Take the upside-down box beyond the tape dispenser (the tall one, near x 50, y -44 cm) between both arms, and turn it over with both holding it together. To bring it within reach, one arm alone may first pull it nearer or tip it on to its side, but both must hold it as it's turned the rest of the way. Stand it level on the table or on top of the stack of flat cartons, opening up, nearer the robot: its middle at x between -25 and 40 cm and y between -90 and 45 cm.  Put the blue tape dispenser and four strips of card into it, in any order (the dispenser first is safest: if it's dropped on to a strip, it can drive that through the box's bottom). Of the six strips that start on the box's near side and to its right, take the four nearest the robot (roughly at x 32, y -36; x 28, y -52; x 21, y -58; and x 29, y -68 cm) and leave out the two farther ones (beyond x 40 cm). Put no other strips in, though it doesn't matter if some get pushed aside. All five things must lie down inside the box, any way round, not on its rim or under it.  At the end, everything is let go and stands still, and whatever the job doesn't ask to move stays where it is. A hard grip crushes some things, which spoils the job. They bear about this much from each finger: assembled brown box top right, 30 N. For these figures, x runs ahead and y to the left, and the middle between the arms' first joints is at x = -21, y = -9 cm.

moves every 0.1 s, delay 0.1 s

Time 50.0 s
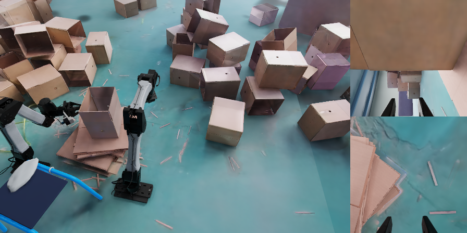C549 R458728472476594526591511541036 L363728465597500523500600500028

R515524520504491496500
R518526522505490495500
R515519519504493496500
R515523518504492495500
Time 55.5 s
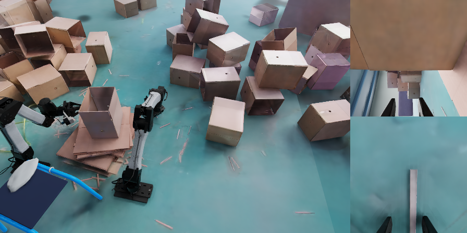C549 R469770482482597515573503568036 L363728465597500523500600500028

hold
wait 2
R500505500500500500491
R500510500500500500491
R500510500500500500468
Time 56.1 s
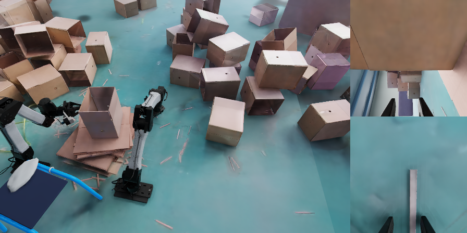C549 R469770482482597516573503568031 L363728465597500523500600500028

R500509499499500500473
R499509497498500501490
R500509497
R500509497
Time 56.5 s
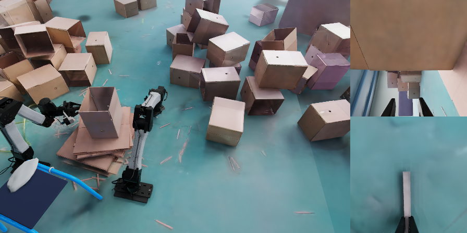C549 R469770483482597517573502568006 L363728465597500523500600500028

R500509497
R502489494499504501496
R504469491499508503496
R501448486500513504496
R497426482501516506496
R497429488504514505496
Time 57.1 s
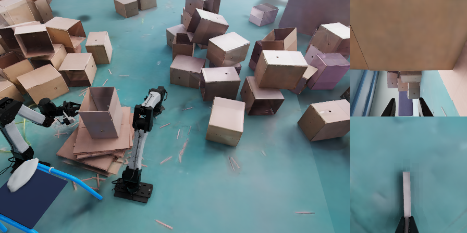C549 R468768481481597514576505565006 L363728465597500523500600500028

R491423486505514505496
R486426483504515506496
R479424477502516508496
R474419474503516508496
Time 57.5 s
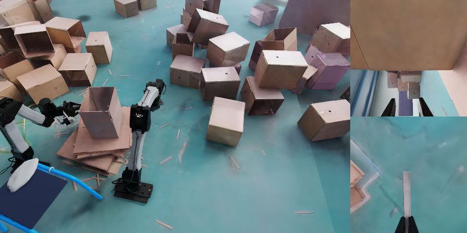C549 R466749477480596520583506555006 L363728465597500523500600500028

R478436481503512507496
R475436480504512507496
R473435478505512507496
R468430473505514508496
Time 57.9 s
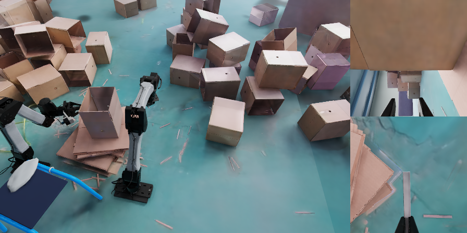C549 R459733472478595523588509546006 L363728465597500523500600500028

R462421470507514508496
R473438477506511507496
R485459485505508505496
R497479492502506504496
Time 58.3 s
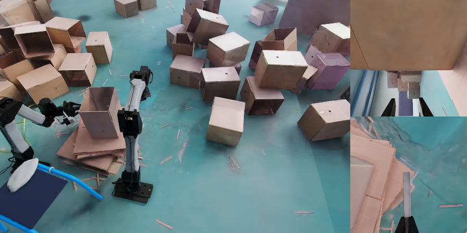C549 R449715466476592530591511539006 L363728465597500523500600500028

R500490495500505503496
R501490496501504502496
R501490497502503502496
R501489498503502502496
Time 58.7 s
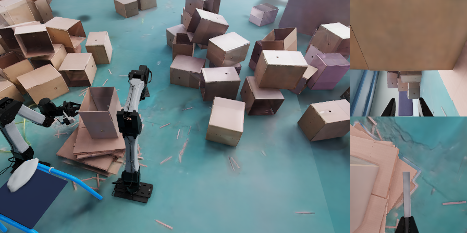C549 R448714465475592529592514536006 L363728465597500523500600500028

R501490498503501501496
R501491499
R502493499
R502497500
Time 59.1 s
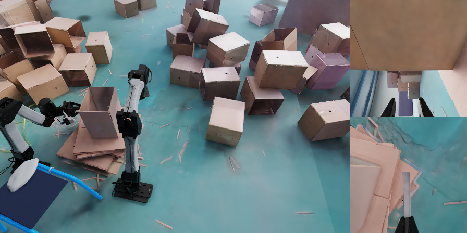C549 R448712464474591531593514535006 L363728465597500523500600500028

hold
hold
hold
hold
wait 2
